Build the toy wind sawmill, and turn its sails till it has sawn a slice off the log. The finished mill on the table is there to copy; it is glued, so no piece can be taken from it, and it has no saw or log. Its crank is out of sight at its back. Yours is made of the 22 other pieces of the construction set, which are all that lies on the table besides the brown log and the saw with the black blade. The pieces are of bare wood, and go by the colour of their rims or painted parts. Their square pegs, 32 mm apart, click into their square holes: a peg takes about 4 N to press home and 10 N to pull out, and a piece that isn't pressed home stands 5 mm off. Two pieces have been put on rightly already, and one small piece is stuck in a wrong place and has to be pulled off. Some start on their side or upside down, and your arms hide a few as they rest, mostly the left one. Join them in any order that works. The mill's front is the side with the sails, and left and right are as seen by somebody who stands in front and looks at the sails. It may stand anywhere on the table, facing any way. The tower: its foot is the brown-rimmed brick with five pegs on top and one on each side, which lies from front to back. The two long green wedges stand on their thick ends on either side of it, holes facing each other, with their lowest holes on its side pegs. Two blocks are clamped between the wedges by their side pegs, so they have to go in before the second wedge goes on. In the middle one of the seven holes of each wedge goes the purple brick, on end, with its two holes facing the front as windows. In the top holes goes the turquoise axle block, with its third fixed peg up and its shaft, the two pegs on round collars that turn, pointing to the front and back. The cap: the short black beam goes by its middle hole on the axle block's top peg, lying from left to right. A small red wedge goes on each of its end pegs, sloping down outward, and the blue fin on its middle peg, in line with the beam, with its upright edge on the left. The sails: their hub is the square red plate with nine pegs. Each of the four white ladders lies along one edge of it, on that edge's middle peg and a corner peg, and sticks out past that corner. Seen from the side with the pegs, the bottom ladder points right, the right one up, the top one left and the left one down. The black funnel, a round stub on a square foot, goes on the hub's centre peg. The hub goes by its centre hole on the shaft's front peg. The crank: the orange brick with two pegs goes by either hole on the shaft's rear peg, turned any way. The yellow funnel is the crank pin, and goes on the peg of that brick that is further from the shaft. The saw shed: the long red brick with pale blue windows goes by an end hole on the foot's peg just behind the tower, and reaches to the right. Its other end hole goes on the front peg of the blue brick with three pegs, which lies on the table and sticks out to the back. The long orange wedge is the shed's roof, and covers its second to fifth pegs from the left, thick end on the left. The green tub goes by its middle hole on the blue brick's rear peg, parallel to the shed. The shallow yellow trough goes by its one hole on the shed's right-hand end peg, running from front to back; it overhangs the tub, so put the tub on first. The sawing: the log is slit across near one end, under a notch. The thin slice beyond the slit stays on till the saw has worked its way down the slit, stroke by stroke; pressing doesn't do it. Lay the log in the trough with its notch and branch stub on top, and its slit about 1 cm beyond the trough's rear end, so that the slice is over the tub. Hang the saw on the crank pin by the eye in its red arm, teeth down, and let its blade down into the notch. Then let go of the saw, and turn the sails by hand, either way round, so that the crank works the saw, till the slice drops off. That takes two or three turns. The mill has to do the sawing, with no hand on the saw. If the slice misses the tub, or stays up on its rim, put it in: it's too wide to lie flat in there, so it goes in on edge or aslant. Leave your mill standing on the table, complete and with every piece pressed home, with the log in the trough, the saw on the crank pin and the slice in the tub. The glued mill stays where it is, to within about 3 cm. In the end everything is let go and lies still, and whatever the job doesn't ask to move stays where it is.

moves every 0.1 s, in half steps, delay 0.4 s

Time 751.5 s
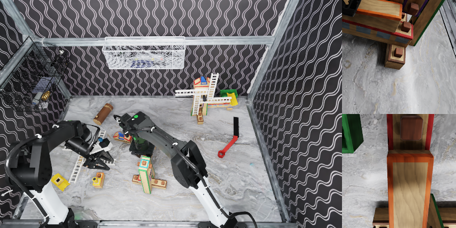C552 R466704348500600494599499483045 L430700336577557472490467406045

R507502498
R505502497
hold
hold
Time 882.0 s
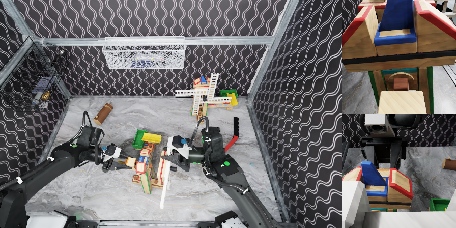C552 R491659328405525520518491598030 L459678328596525486483510402031

L504500501
L504500501
L506500502
L506500502
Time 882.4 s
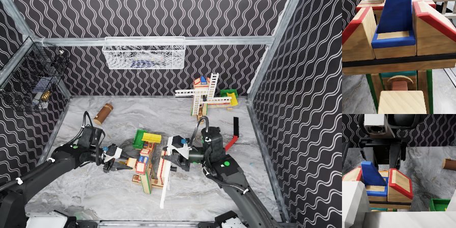C552 R491659328405525520518491598030 L460678327596525486483510402031

L506500502
L504500501
L506498502
L506498502
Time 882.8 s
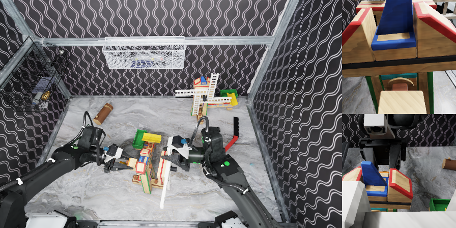C552 R491659328405525520518491598030 L461678327596525486483509402031

L506500500
L506500500
L506500500
L506500500
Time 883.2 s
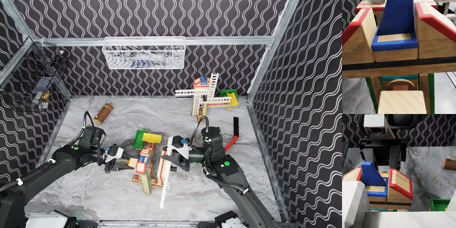C552 R491659328405525520518491598030 L462678327596525486483509402031

L506500500
L504500499
hold
hold
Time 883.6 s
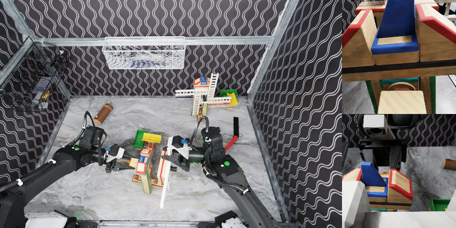C552 R491659328405525520518491598030 L462678327596525486483510402031

hold
hold
R494500500
R489500501502504501490
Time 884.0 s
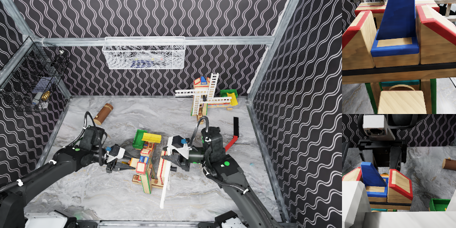C552 R491659328405525520518491598030 L463678327596525486483510402031

R484500500
R482498499502506501490
R484494506504506501490
R487490511504506501490
R488492513504506501490
R486492513502506501490
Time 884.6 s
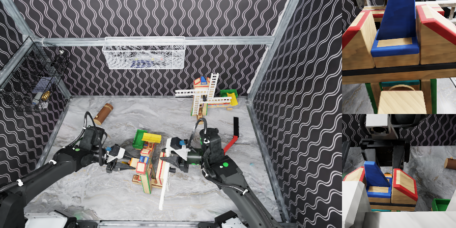C552 R489660326405526519517491598030 L463678327596525486484510402031

R488494513
R490494514
R492494514
R493492512
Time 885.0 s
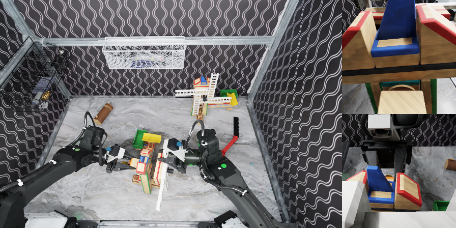C552 R487660326405526520518490598030 L463678327596525486484510402031

R494492513
R494492513
R494492513
R495492511
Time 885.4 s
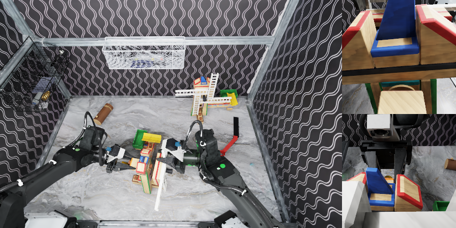C552 R486660326406526520518490598030 L463678327596525486483510402031

R495492509
R498490506
R499492504
R499492504
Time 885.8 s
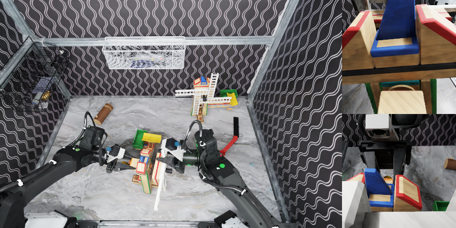C552 R486660326406526521519490598030 L463678327596525486483510402031

R499494502
R500494500
R500494500
R500492500
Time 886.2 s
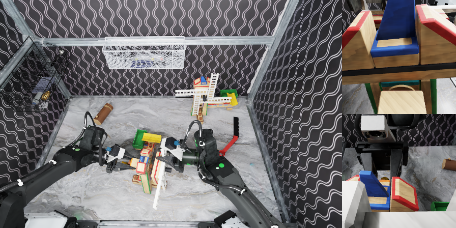C552 R486660327406526522520490597030 L463678327596525486483510402031

R500494500
R500494500
hold
hold
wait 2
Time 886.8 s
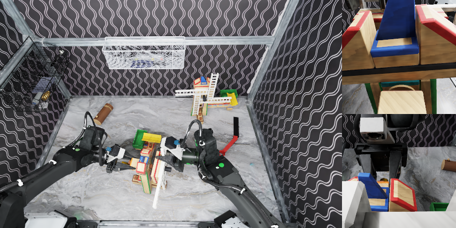C552 R486660328406525522520490597030 L463678327596525486483510402031

hold
R498500499
R498500499499498502490
R496500499
R494500500
R494500500
R492500500
R494500500
R494498500
R493498502
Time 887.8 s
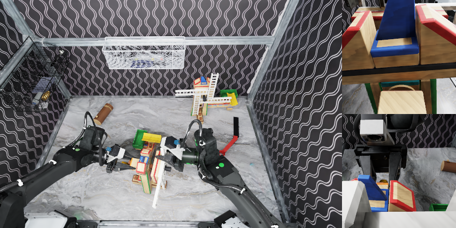C552 R485659328406525522520490597030 L463678327596525486483510402031

R493498504
R493500504
R495500505
R493500504
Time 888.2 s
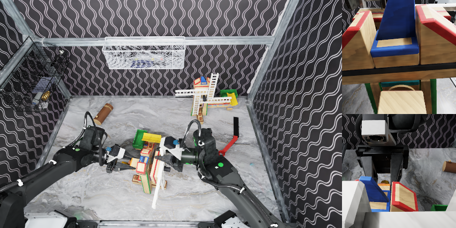C552 R485659327406525521519490598030 L463678327596525486483510402031

R493500504
R492500506
R494500507
R494498507
